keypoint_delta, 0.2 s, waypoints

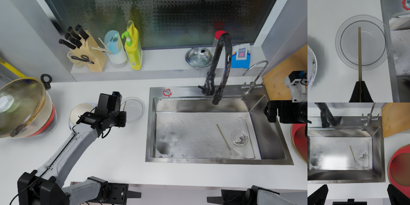R 370 542 249, 4 88 47, 100 -2 -5, 95. L -230 721 334, 7 88 47, 99 0 -14, 5. Camera 1068, -9 87 49, 99 10 0

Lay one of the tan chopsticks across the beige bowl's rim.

R500500500 L458481496496496511504496509
